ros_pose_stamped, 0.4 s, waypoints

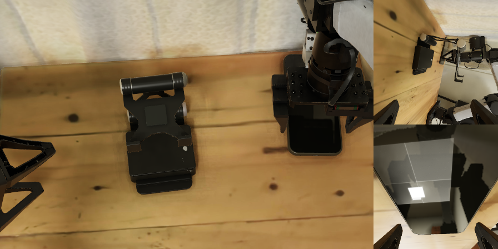R 370 -187 25, -27 1 -96, -9 -100 1, 94. L 290 192 124, 40 -82 -41, 21 -36 91, 93. Camera 55 23 807, 39 -2 -92, -6 -100 0
right_pose: {position: {x: 0.3696, y: -0.1875, z: 0.0251}, orientation: {x: 0.990, y: -0.045, z: -0.136, w: 0.001}}
right_gripper: {position: 0.0939}
left_pose: {position: {x: 0.2895, y: 0.1921, z: 0.1241}, orientation: {x: 0.816, y: 0.201, z: 0.114, w: 0.530}}
left_gripper: {position: 0.0934}

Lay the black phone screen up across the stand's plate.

right_pose: {position: {x: 0.3701, y: -0.1857, z: 0.0118}, orientation: {x: 0.993, y: -0.043, z: -0.109, w: 0.000}}
right_gripper: {position: 0.0943}
left_pose: {position: {x: 0.2896, y: 0.1920, z: 0.1243}, orientation: {x: 0.816, y: 0.201, z: 0.113, w: 0.530}}
left_gripper: {position: 0.0945}
